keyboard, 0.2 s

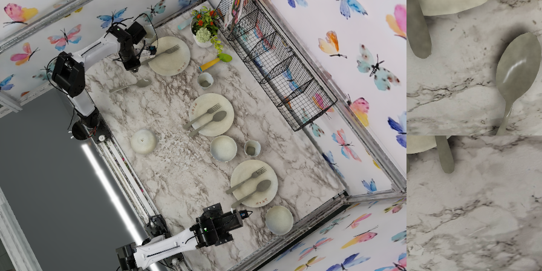R 64 1255 -27, 23 97 9, 34 0 -94, 89. L -305 1341 633, 1 100 -2, 37 -2 -93, 31. Camera 1445, 0 97 23, 100 0 0

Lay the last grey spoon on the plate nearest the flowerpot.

L> a8 r2 s10 e1
